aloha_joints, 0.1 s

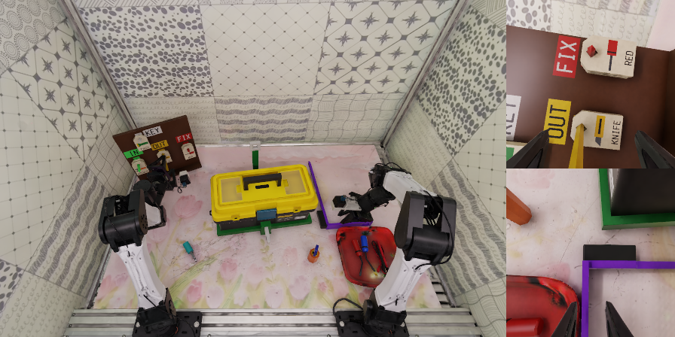R joints -11 111 77 -68 -31 -109, 321 -279 65, -6 54 -84, 100 8 -2, 28. L joints 15 123 52 72 22 83, 526 385 128, 99 -10 1, 0 -14 -99, 84. Camera -107 29 895, 62 2 -78, 0 -100 -2
[0.268, 2.152, 0.904, 1.264, 0.379, 1.441, 0.90, -0.198, 1.933, 1.352, -1.178, -0.538, -1.910, 0.31]

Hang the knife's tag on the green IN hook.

[0.290, 2.176, 0.930, 1.260, 0.428, 1.528, 0.91, -0.198, 1.933, 1.352, -1.178, -0.538, -1.910, 0.30]
